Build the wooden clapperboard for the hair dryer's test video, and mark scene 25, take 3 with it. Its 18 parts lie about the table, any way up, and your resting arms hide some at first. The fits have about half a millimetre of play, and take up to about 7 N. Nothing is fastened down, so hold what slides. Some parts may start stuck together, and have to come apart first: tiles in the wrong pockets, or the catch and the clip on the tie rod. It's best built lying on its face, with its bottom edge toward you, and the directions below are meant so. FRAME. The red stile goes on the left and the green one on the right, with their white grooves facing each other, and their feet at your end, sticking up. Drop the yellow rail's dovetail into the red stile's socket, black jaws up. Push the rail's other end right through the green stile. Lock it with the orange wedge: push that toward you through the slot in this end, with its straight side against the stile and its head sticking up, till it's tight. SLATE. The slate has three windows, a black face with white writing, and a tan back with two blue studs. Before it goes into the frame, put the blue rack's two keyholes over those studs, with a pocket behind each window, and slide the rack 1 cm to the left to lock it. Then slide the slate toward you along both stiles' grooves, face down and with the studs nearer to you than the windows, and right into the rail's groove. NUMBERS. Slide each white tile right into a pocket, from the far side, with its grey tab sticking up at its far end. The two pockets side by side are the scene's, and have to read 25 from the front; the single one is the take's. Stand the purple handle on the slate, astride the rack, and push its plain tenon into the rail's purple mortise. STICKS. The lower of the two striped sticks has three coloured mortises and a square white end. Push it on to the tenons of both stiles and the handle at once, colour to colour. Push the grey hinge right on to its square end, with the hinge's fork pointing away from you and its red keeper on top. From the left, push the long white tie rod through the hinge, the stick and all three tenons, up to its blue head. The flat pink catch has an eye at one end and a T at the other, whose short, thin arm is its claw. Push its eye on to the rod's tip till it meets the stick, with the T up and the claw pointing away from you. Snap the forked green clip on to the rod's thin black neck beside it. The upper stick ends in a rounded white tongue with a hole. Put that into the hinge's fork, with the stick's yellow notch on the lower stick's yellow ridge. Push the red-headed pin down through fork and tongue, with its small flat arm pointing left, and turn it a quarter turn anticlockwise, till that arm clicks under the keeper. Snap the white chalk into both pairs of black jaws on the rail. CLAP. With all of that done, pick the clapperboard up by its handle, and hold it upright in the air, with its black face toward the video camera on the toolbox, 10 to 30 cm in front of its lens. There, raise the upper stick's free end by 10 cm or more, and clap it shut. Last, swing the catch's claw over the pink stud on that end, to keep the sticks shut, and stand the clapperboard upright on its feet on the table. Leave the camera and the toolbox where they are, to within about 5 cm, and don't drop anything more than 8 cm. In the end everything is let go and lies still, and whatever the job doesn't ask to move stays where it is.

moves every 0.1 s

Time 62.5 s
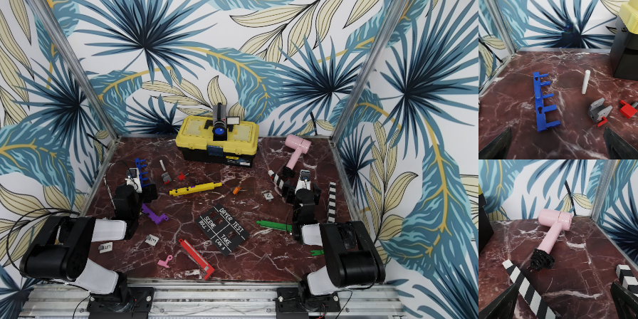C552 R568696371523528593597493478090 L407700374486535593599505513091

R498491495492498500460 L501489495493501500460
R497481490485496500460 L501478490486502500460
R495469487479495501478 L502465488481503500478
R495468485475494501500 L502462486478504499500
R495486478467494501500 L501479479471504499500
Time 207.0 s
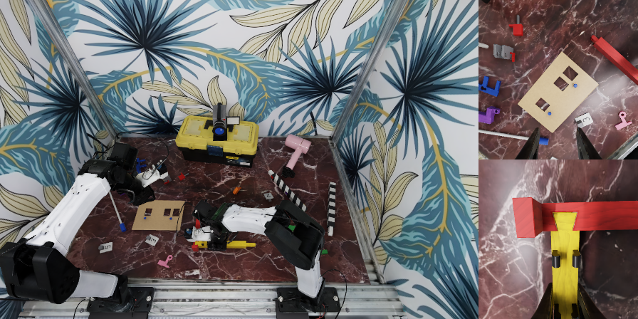C552 R483724318481598498501502600020 L428683348520595525565506424036

R499500510502500498490
R499500510502500498490
R499500509502501498490
R499500507502501498490
R501500504
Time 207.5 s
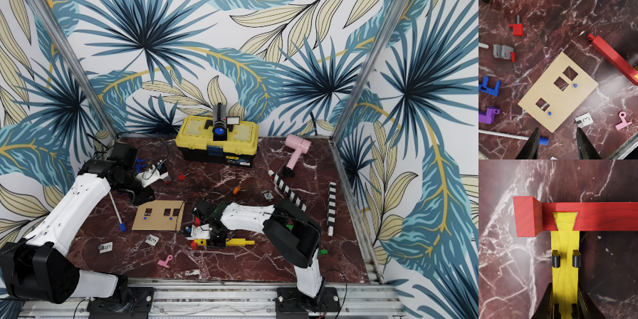C552 R482724321481598499501501600020 L428683348520595525565506424036

R502500502
R502500501
R502500501
R502500500
hold
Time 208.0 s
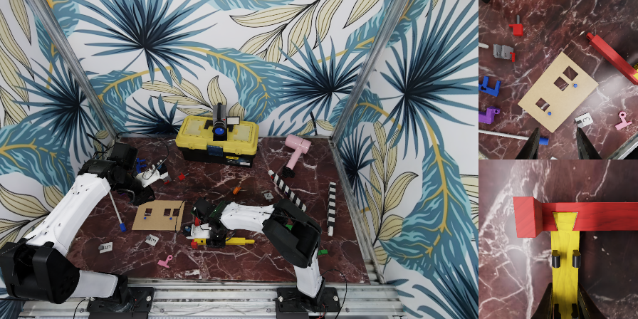C552 R482724321482598500501500600020 L428683348520595525565506424036

R502501499
R502501499
R502501499
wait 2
R502500499500500500539
R502500499500500500539
R500498498499500501525
R497496497
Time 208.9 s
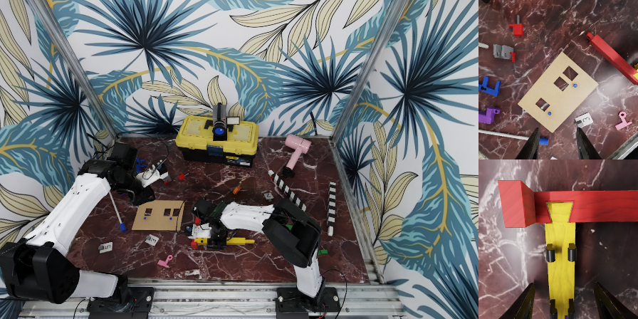C552 R484724322485599502501499600057 L428683348520595525565506424036

R498489496
R498482497499499503500
R499472498499499503500
R497461499500499505500
R507457507502500506500
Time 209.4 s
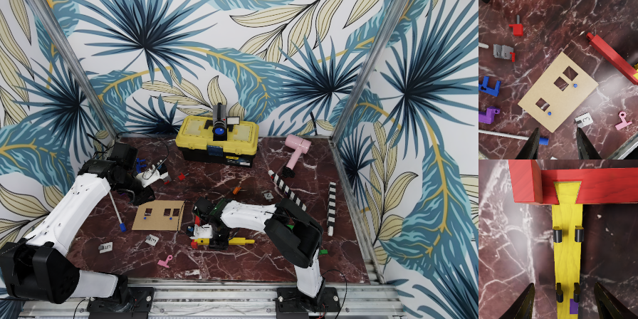C552 R487721321488599499502501600057 L428683348520595525565506424036

R519460512503501506500
R521470511502501504500
R527481509501500502500
R532488507501499500500
R537489507
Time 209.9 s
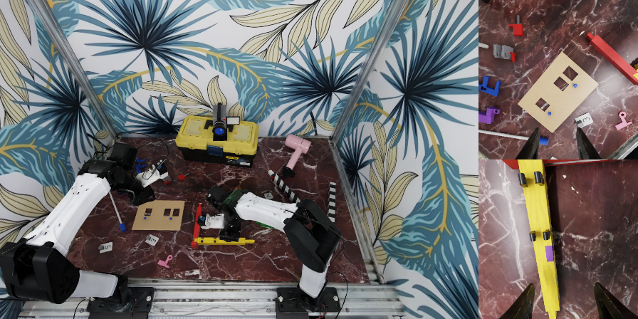C552 R498714326490599501508500600057 L428683348520595525565506424036

R539485510502499501500
R538484511503499501500
R537485509503498501500
R538487506502498500493
R539487504501498500493
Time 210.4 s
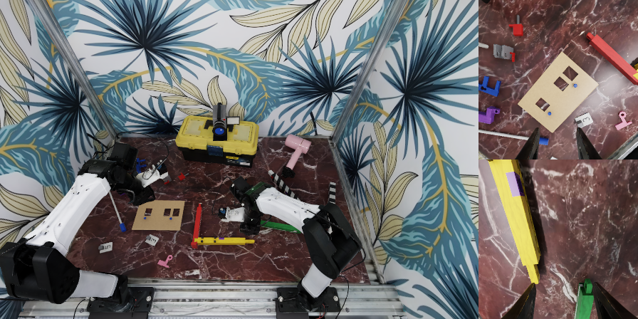C552 R517712331494600502514498599053 L428683348520595525565506424036

R539487504501498500495
R525489501501497501500
R525489500501496501500
R528490500501497501500
R536489501501498500500
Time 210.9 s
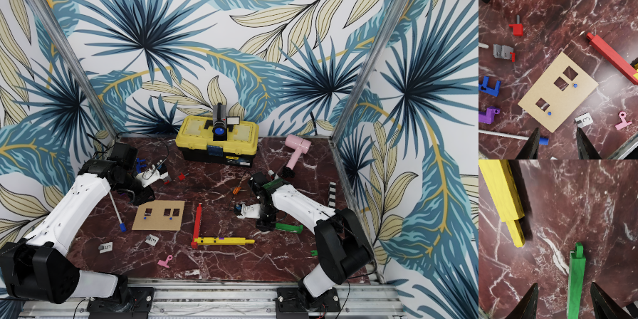C552 R531710333498600501517499599050 L428683348520595525565506424036

R526489501
R525489501501497500500
R527490501500497500500
R531489502500498500500
R526489502
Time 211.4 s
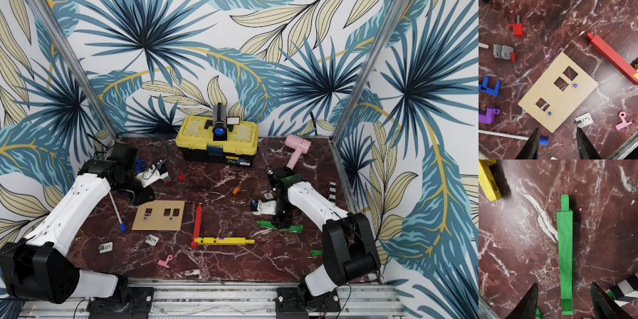C552 R546709335502600499522500598050 L428683348520595525565506424036

R514497501501496502500
R507503501502495502500
R503508501502496502500
R500508501502496502500
R498508504503497503500
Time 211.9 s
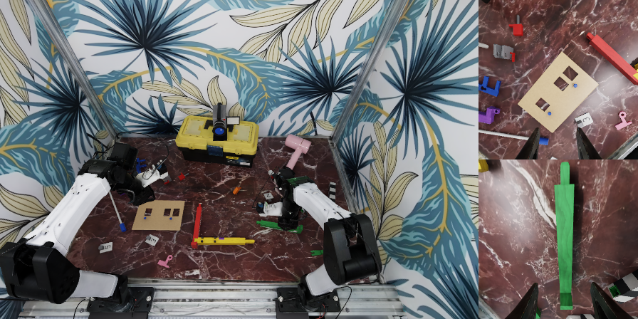C552 R550711334503600498520501598050 L428683348520595525565506424036

R496508505503497503500
R495509504502497503500
R495509504502498503500
R494509504502498504500
R495509503502498504500
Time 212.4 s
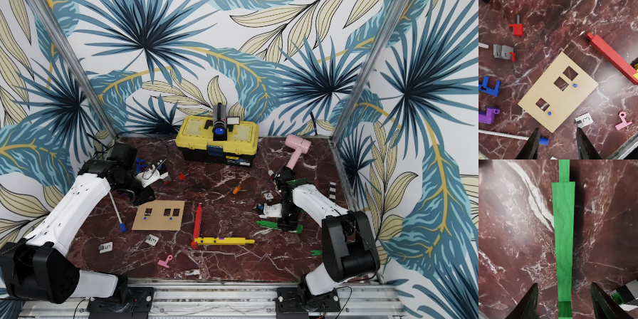C552 R551714335504600498520501598050 L428683348520595525565506424036

R494506503502498504500
R494503503503498504500
R493501503503498504500
R493500502502497503500
R493499502502498503500
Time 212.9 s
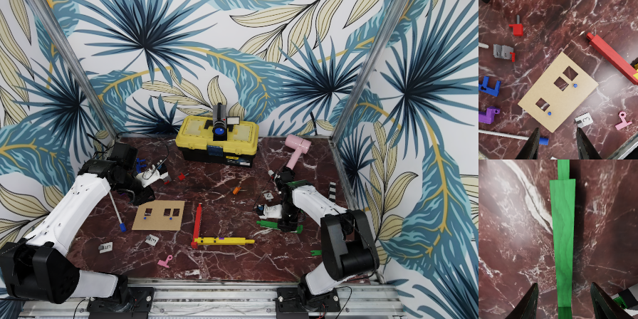C552 R551716335504600498520501598050 L428683348520595525565506424036

R494499503502498503500
R495499502502498503500
R495499501501498503500
R496498500501499503500
R497498500
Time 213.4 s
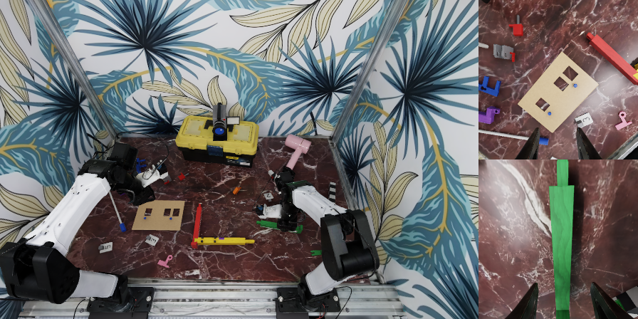C552 R550716335502600499519500598050 L428683348520595525565506424036

R498498500
R499498500
R500498501
hold
hold
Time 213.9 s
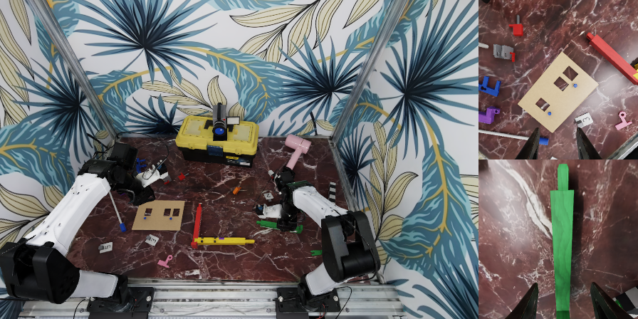C552 R549716335500600500518500598050 L428683348520595525565506424036

hold
R498505500
R496509500
R495512500
R496513500
R496514500
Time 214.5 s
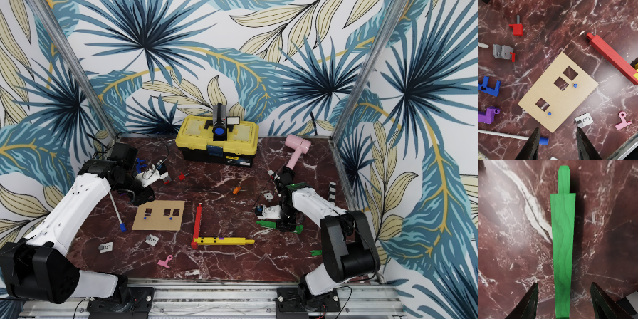C552 R549718335500600502518498598050 L428683348520595525565506424036

R498515500
R498516499
R498516499
R498513499
R498510500
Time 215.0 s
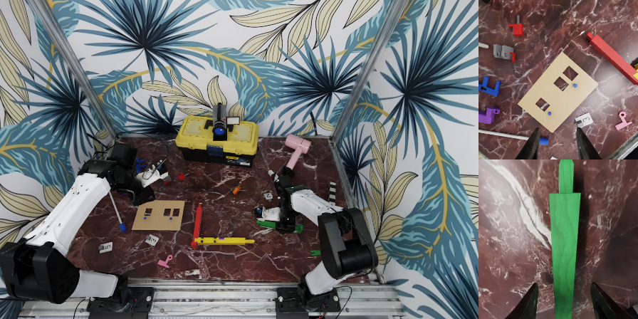C552 R549721336500600502518498598050 L428683348520595525565506424036

R498507500
R498507499
R498507498
R499507497497501499460
R499505498498501499460
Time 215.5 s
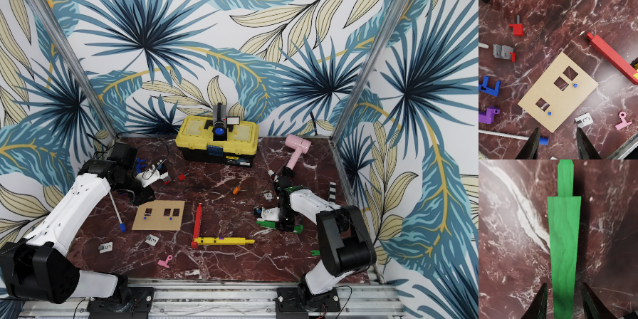C552 R548722336500600501518499598024 L428683348520595525565506424036

R500502499499501500477
R500501499500501500491
R500501499500501500491
R500501499500501500491
hold
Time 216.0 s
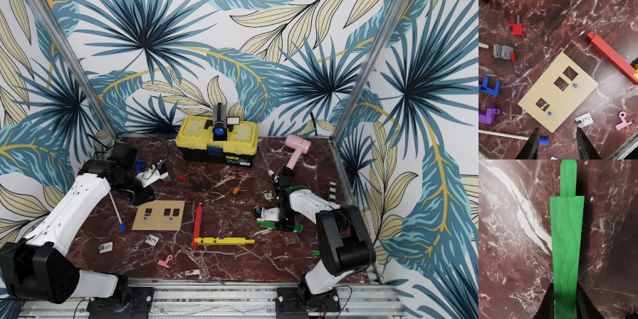C552 R548723336500600501519499598018 L428683348520595525565506424036

hold
hold
hold
R500487499499501500490 L511507495496493499500
R499473499499503500490 L522514490491487498500
R497472499499510500490 L530521485488480498500
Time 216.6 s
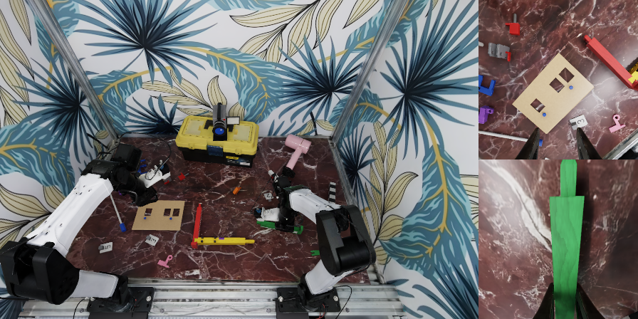C552 R548721335501600499521501598018 L432684346520595522569503427036

R494472502501516501490 L532526483485476499500
R493480502502521501490 L530528484485472501500
R493485500501524501490 L529527486486470502500
R492487502502526501490 L529527486487469503500
R491487504503527502490 L529527486488468504500
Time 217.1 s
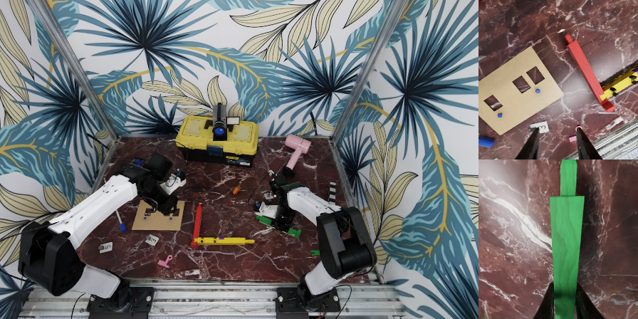C552 R546719333501600497546502589018 L446693339515598509585492448036

R491488505503527502490 L530527485489468506500
R491488505503527502490 L531527485490467507500
R493488506503520502490 L519519490494475506500
R493488506503520502490 L519517492496475507500
R493489506503521502490 L523516492498474508500
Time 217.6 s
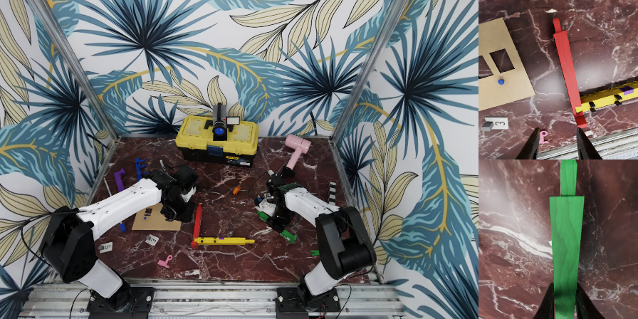C552 R544719333501600497569501572018 L458702333508600501597493476036

R493489506503516502490 L518514495498478507500
R492489506503518502490 L518520495499481506500
R492489506503520502490 L514524497500482506500
R490490506503524502490 L509530500501486505500
R490490507503526502490 L505534500501491504500
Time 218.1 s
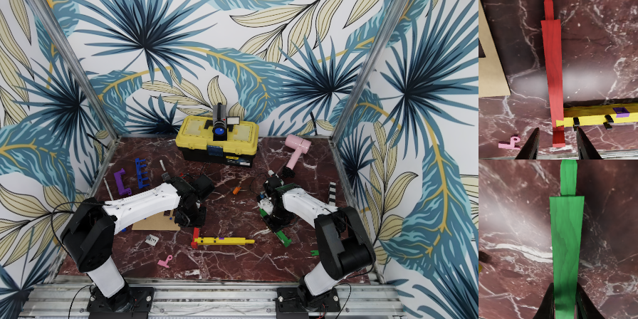C552 R541719332500600497585502553018 L466711330502600498600497494036

R490490507503527502490 L499524501501494503500
R490491508503527502490 L497514502502496503500
R489491508503527501490 L498507502502497503500
R489491508503527501490 L496505500501498503500
R488492509503527502490 L494506499500499504500
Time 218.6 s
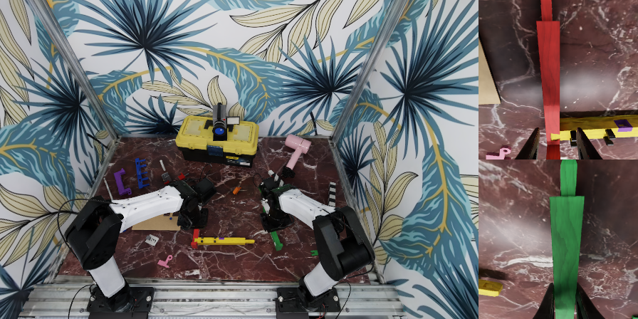C552 R538719330500600497597501523018 L467714331503600500600497498036

R488493510503527502490 L493506498500499504500
R484497511503522502490 L494505498500499504500
R481499511503516501490 L495504498499499503500
R480500512504511501490 L498502499
R485497513504507501490
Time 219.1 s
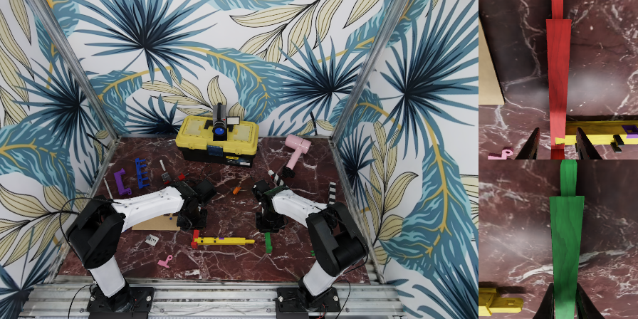C552 R533721330500600496600500501018 L465716331500600500600500499036

R488496514505504502490
R489495514505502502490
R488496513504501501490
R488497512504500501490
R488498512503499501490
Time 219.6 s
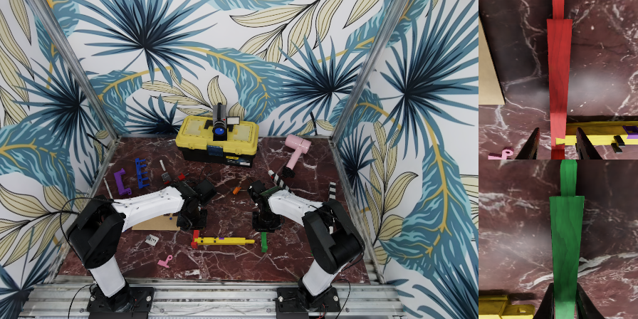C552 R530722331499600497600500496018 L465716331500600500600500499036

R488500510503498501490
R489500510503498502490
R491499509503497502490
R492499508502497502490
R493499508502497502490
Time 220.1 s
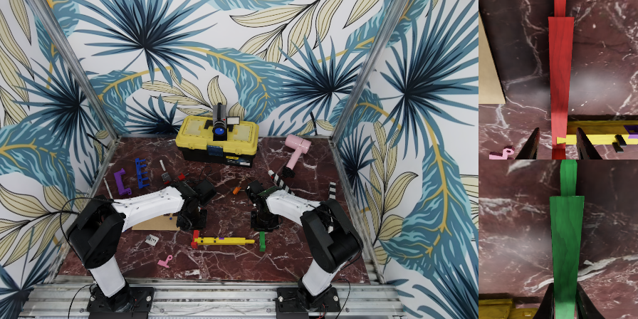C552 R529722331500600498600500495018 L465716330499600499600501499036

R493499507502497502490
R493499507502497502490
R494499506501497502490
R495499505501497501490
R497499503
R498498502
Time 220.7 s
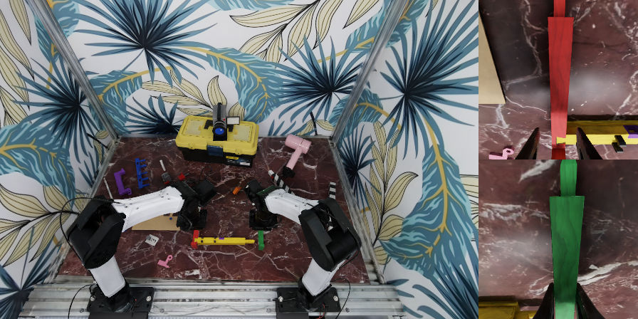C552 R527722333499600499600501497018 L465716330499600500600501499036

R499498502
R501498501
R501498501
R501498500
R501498500
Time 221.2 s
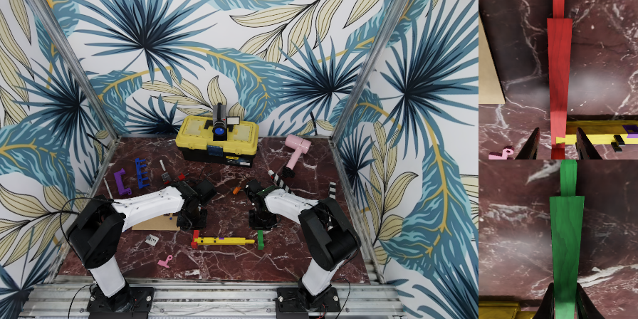C552 R527723333498600500600502499018 L465715330500600500600500499036

R501498500
R502498500
R502498500
R502498500
R502498500 L500507500
R502498500 L500513500
R501499500 L500517500
L499516499
L498515498
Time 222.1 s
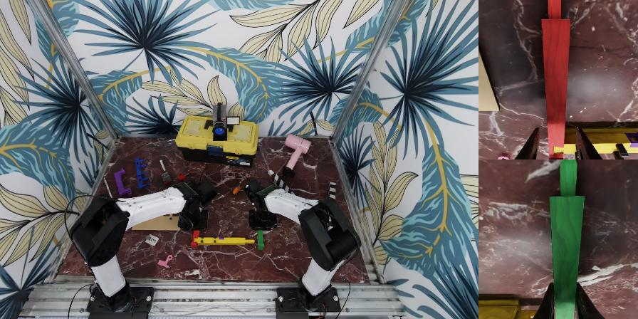C552 R527722333498600499600502499018 L466718331500600500600500499036

L498514498
L498515498
L497516498
L497516498
L497515497
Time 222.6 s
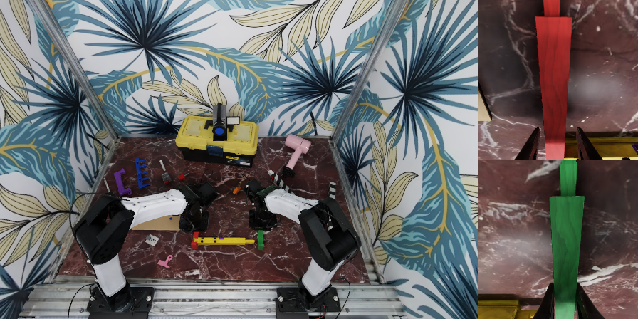C552 R527722333498600499600502498018 L466722331500600500600500499036

L497511497
L497508498
L497506498
L497506497
L497506497
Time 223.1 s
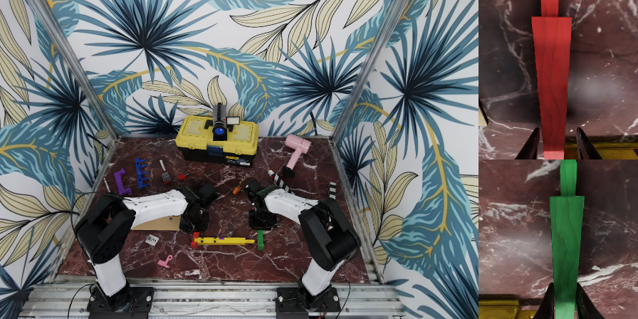C552 R527722333498600499600502498018 L466723331500600500600500499036

L496506497
L497506497
L498504498
L499502499
hold
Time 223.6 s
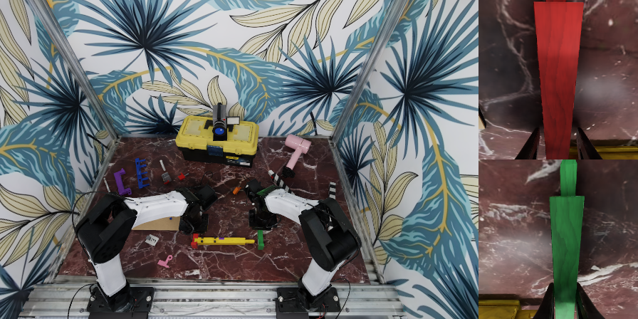C552 R527722333498600500600502498018 L465725330500600499600500499036

hold
L499499500501500500472
L500499500501500500472
L500499500501500500486
L500499500501500500492
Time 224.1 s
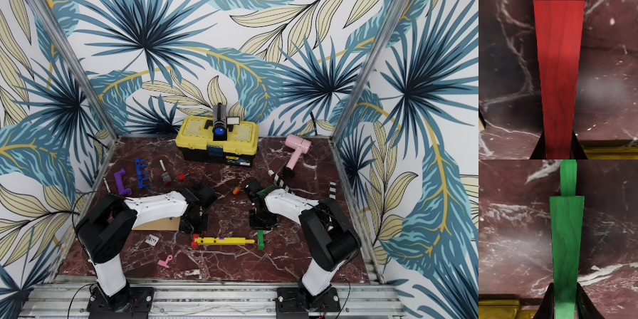C552 R527722333498600500600502498018 L465725330500600500600500499018

L500499500501500500492
L500499500500500500492
L499500500
L499501500
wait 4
R497500501
R494501502
R494501502
R492502502
R492504501499499499490
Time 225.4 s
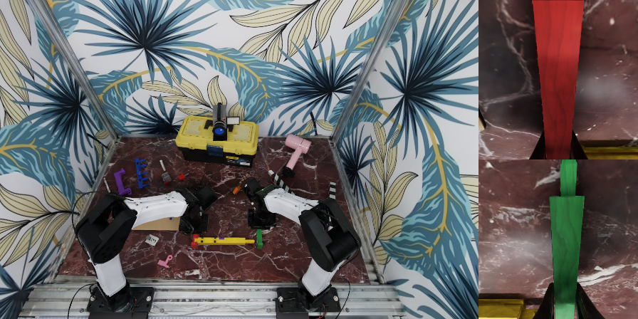C552 R525721334497600501600503499018 L465725330500600500600500499018

R493505500
R495506499
R498507498
R499507499
R499507499
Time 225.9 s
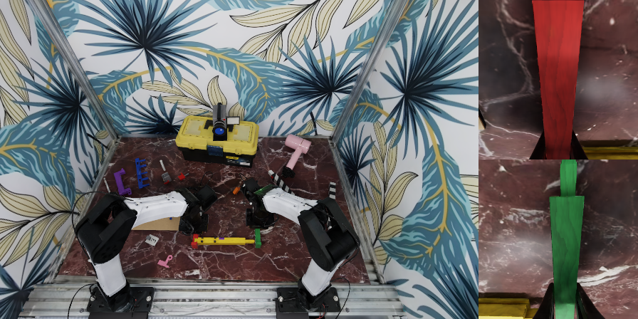C552 R524721334497600501600503499018 L465725330500600500600500499018

R499507499
R499506498
R499503499
hold
hold
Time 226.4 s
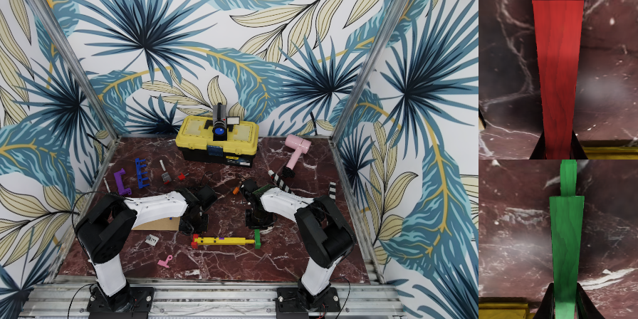C552 R524723334499600500600501499018 L465725330500600500600500499018

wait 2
R499500499
R497501499
R496501499
R495501500
R494501500
R494501499
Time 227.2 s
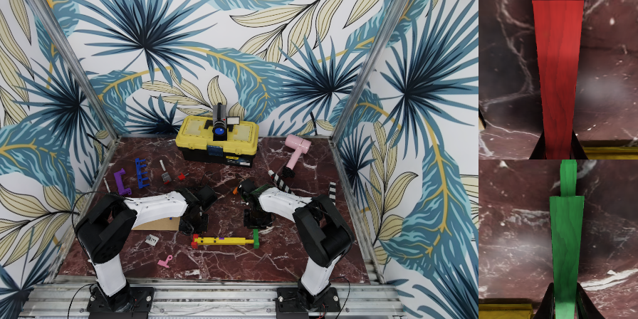C552 R522723334499600500600501499018 L465725330500600500600500499018

R495501499
R497501499
hold
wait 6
R496500499
R492500499
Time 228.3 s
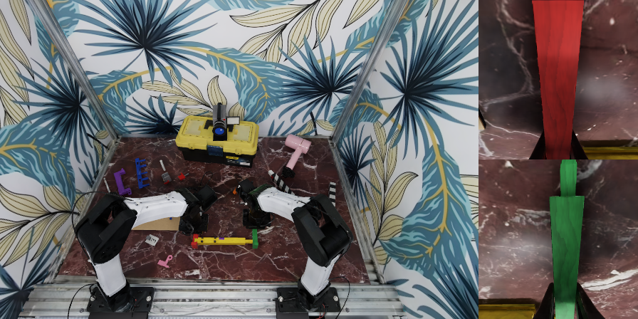C552 R521723334499600500600501499018 L465725330500600500600500499018

R489500499
R488500499
R489500500
R490500500
R492500500
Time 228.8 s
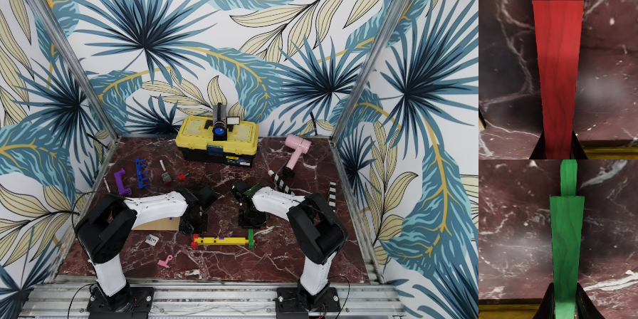C552 R517723334500600500600500499018 L465725330500600500600500499018

R492500500
R491500500
R491500500
R494500499
R496500499
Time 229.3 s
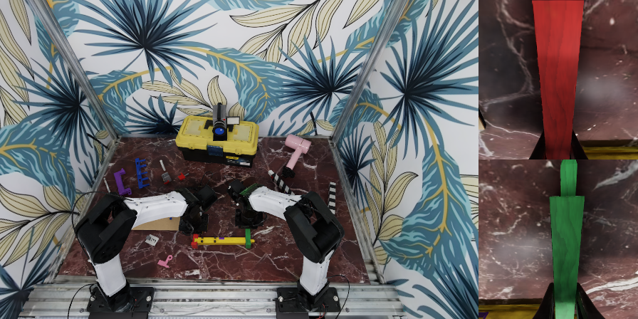C552 R515723334500600500600500499018 L465725330500600500600500499018

R498500499
hold
R500500500
R501500500500500500490
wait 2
R501500500500500500539
R501500500500500500539
R501498500500500500526 L500499500
